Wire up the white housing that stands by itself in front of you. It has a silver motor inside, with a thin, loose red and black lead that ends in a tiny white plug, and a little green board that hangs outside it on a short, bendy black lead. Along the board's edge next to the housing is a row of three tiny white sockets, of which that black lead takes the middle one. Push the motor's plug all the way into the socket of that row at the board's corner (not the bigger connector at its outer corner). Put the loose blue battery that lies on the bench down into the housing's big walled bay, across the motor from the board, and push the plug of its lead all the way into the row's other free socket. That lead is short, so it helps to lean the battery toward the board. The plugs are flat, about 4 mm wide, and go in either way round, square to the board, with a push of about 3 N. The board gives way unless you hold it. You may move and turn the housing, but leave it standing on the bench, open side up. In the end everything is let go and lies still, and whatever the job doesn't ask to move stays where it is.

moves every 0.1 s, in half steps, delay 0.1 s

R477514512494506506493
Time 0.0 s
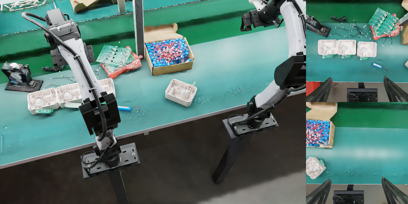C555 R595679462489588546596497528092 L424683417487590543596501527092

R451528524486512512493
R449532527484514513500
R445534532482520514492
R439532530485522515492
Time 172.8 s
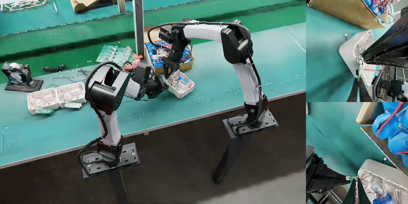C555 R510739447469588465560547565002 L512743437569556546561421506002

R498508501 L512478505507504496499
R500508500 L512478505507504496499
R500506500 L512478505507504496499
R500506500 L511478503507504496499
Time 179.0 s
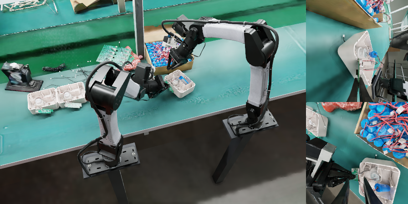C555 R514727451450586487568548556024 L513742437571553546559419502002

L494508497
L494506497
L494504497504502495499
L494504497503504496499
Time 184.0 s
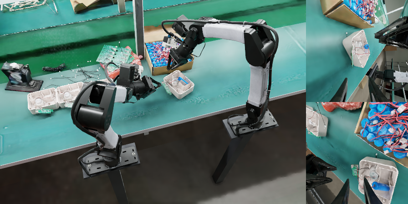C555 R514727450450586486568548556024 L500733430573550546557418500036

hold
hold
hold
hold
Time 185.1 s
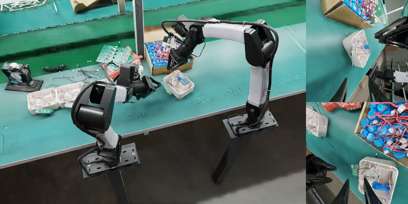C555 R514727450450586486568548556024 L500733430573550546557418500036

done
